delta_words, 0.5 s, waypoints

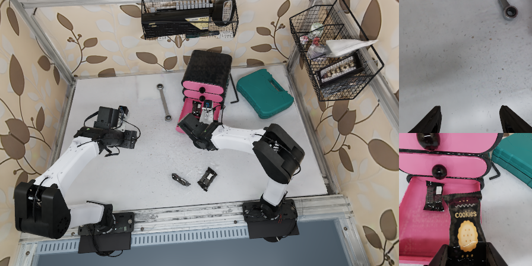R 25 849 542, 16 60 79, 98 -3 -17, 36. L -299 840 467, 9 88 47, 98 0 -19, 64. Camera 969, -1 87 50, 100 1 0

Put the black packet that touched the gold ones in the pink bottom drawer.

R left 7 down 57 away 75 tipaway 1 cw 7 tipleft 1 close 4 L right 0 tipaway 0 open 1
